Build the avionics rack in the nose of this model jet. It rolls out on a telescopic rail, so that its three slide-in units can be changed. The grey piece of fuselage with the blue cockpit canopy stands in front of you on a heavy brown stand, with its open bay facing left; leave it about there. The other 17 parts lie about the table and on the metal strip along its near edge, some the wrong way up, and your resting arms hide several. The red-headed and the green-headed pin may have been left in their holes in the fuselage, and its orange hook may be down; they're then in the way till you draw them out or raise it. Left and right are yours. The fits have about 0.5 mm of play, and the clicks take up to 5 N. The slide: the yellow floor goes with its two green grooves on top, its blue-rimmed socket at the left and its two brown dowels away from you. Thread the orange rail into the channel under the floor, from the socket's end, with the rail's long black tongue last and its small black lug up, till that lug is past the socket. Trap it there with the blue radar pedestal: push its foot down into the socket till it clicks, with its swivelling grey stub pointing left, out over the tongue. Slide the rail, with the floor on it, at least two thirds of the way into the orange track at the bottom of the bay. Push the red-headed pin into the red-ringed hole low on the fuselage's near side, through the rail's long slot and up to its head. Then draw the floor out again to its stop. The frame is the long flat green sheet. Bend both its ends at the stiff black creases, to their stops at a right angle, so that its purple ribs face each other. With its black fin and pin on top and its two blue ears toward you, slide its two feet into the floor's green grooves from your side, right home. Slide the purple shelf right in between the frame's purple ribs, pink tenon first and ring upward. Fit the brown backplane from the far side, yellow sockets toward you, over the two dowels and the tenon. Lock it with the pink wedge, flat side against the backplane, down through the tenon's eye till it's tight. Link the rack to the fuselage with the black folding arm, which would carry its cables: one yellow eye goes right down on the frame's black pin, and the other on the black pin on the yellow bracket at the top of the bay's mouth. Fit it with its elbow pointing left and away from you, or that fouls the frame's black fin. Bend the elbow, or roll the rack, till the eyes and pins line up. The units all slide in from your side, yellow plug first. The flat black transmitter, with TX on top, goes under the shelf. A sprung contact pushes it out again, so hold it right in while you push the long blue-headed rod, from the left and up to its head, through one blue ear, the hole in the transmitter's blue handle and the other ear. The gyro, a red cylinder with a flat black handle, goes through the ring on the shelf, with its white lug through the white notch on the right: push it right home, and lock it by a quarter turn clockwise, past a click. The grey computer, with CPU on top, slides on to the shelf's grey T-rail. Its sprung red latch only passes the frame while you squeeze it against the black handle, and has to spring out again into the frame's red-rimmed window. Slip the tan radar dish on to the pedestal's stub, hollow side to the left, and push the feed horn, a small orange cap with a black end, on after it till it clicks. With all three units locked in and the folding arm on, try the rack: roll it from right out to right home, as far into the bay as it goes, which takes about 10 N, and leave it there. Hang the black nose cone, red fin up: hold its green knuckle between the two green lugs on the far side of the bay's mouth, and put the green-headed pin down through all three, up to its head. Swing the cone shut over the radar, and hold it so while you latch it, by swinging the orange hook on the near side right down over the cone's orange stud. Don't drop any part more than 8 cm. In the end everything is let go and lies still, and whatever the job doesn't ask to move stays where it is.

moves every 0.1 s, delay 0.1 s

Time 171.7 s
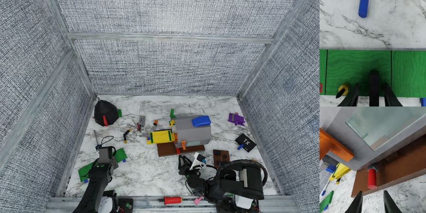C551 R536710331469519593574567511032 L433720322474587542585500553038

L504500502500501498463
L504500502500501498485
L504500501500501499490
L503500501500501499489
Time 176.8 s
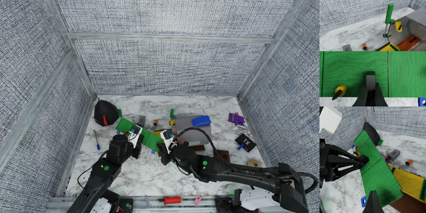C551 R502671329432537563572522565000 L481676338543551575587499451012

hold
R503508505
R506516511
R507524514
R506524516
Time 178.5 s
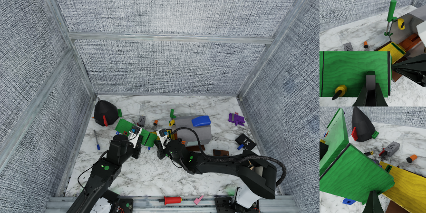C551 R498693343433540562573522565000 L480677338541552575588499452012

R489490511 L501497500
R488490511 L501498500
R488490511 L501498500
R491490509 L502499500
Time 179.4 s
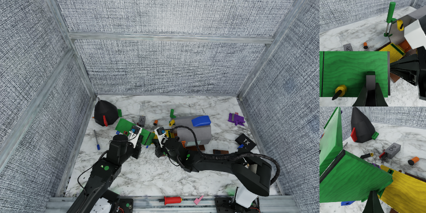C551 R496694345433540563573522564000 L480677338542551575588499452012

R495491504
R496493502 L500502499
R497494501 L501503498
R497495500 L501504497
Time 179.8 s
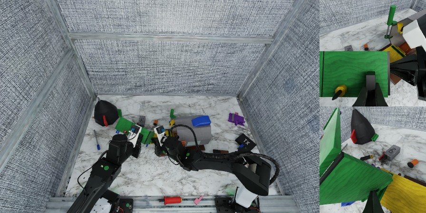C551 R495692347433539563573522565000 L480676339542550576588499452012

R497495500 L501504497
R498495500 L501504497
R498496500 L501504497
R498496500 L501504497
R498496500 L501504497
R498496500 L501504497
R498496500 L501504498
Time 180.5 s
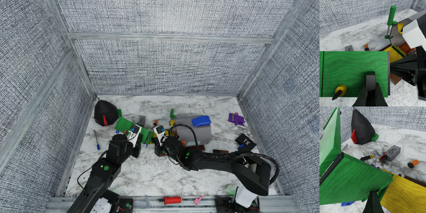C551 R495692347433539563573522565000 L480676339541550576588499453012

R498496500 L501504498
R499497500 L501504498
R499497500 L501504498
R499497501 L501504498
R499497501 L501504498
R499497501 L501504498
R499497501 L501504498
R499496501 L501504498
R504497498 L501504498
R508496495 L501504498
R511497493 L501504498
R511497493 L501504499
R513495493 L501502500
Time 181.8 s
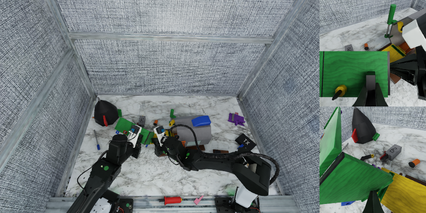C551 R495693346432539562572522566000 L480676338542551576588499452012

R514495493
R516495493 L499501501
R517496492 L498501502
R516499492 L497500503
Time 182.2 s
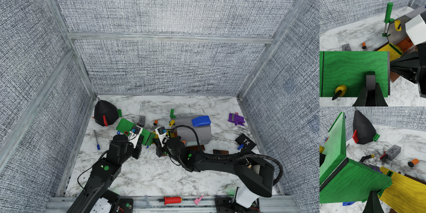C551 R497691345431538562572523566000 L481677337544551574587498450012

R514503492 L496499504
R513507493499501497500 L495498504502497501490
R513510494498501496500 L495498504502497501490
R513510495498501496500 L495498504502497501490
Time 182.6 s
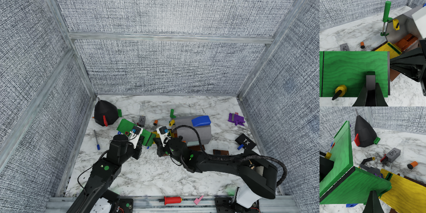C551 R497689345430535562571524566000 L481677337545552573586497449012

R513510495498501496500 L495498504502497501490
R513511494498501496500 L495498504502497501490
R512513495498501495500 L495497504502497501490
R509515497498501495500 L496496504502497500490
R506513498498501495500 L497496504502498500490
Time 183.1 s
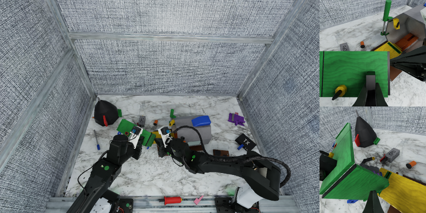C551 R499688343430534563571524566000 L481678337544552573586497449012

R505510499498501496500 L498496503
R504508500499501497500 L498496503
R503506501 L499496502
R502504500 L500497502
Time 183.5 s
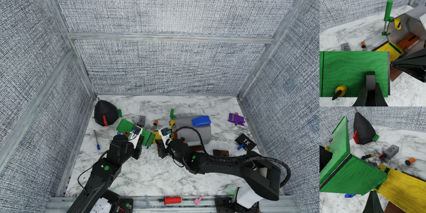C551 R500691343431537562572523566000 L481677337544552573587498450012

L500497501
L500498501
hold
hold
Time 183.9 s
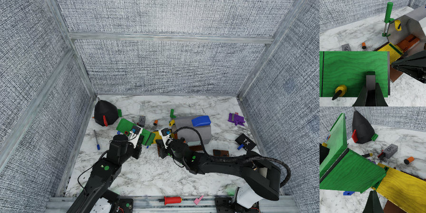C551 R501691343432538563572522565000 L481677338544551574587498450012

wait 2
R507491491493500499500
R515482482486500499500
R514479482486500500500
R515472479483500501500 L502501496502506503490
R515475476479500500500 L505502492503511506490
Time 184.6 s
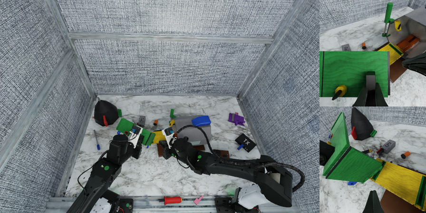C551 R506686339433544560574525563000 L481677338543551574587498450012

R513483478480500499500 L505502492503512506490
R516479478478500499500 L508505488503515508490
R520479478475501498500 L509507486502518509490
R518483481478501498500 L509508486501516509490
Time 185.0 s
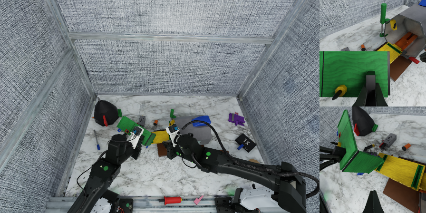C551 R511678333434556551574536557000 L482676337548550572581507442012

R522478482477502499500 L510509484501518509490
R525477480474502498500 L512508483501520509490
R521481484477502498500 L511507484500517508490
R523476482476501498500 L513505483500518508490
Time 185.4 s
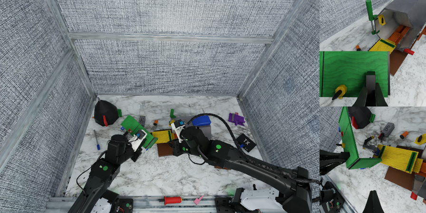C551 R516670331437564543576543548000 L483677334553552567572514432012

R527477478473501497500 L516504482501520508490
R523481481477501498500 L515501484500518506490
R523480479475501497500 L518498482501520506490
R525484476472501495500 L522496480501522506490
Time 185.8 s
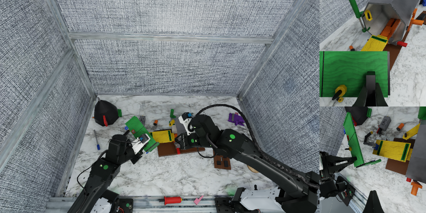C551 R523660329438571534578550537000 L485679332557556560561520423012

R521486480475501496500 L521497481501519505490
R514494483481500497500 L524497478500522505490
R508507483485499497500 L526498475500524506490
R503508488489499498500 L531496473500528507490
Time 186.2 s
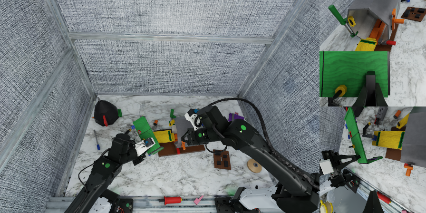C551 R529655325441578522580553527000 L492679328565558549543525413012

R500504493492499500500 L532497471501530507490
R499501496494500500500 L531498470501530508490
R498501497495500501500 L530498468500530508490
R498500498496500501500 L528498467502530509490
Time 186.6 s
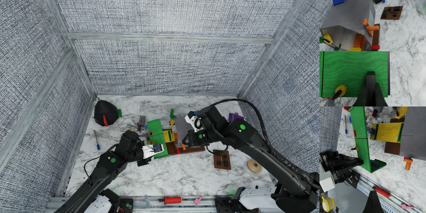C551 R530656324442579518581553525000 L502678322571563532516530406012

R499499498 L525499467503529509490
R499498499 L518501467507527509490
R499498500 L513502469509524509490
L506501476507518507490
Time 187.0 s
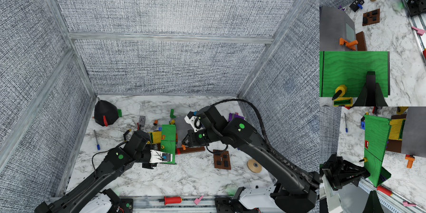C551 R529656323441579516580555524000 L509677316572567520491537407012

L502501480509514508490
L500501483511512507490
L500501482511511507490
L498500486508508505490
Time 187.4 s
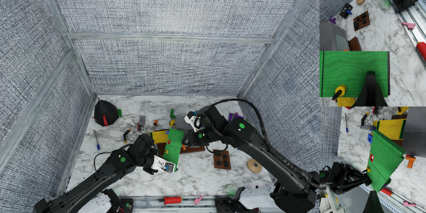C551 R529655323441579516580555524000 L511677311571569516475546415012

L496502488507507506490
L495505487507506507490
L496506485507507507490
L496506484508508507490
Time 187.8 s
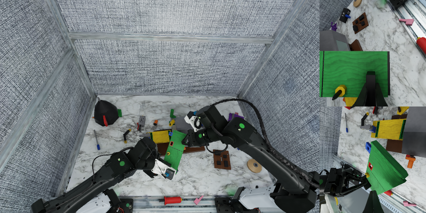C551 R529655323441579516580555524000 L512676309570569519468554422012

L495507488506506506490
L494509491502504506490
L493511493499502505490
L494511493498502505490
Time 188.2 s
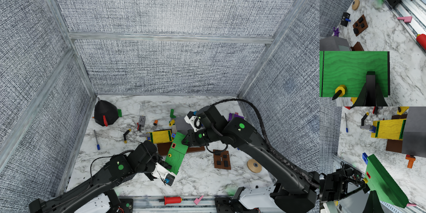C551 R529655323441579516580555524000 L512675307569569521463559429012

L494511492497501504490
L494510492497501504490
L495509493497501504490
L497505495498501502490
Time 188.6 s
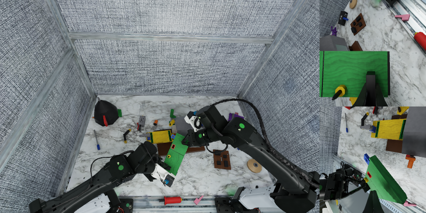C551 R529655323441579516580555524000 L511677306568570520461558428012

L498502497
hold
hold
hold
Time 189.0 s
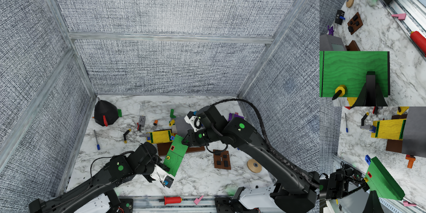C551 R529655323441579516580555524000 L511678305567572519460556428012

hold
R502508506
R503515512500499500500
R505524517
R505529515500496500500
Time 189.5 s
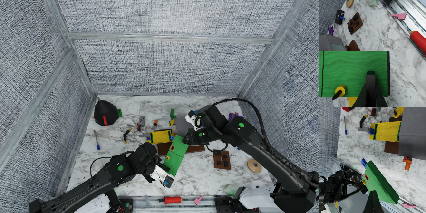C551 R531657326442579517581555522000 L510678305567572519460556428012

R503532511500495501500
R502533510501496500500 L502498500
R500534506502497500500 L503497501
R498533502503497501500 L503496501
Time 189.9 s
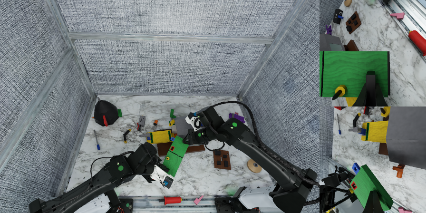C551 R533667330442580515581555521000 L510679305566573519460555427012

R496530497503497501500 L503495501
R495523495503497502500 L504495502
R494515494503497502500 L504495502
R494512492503498502500 L503495502
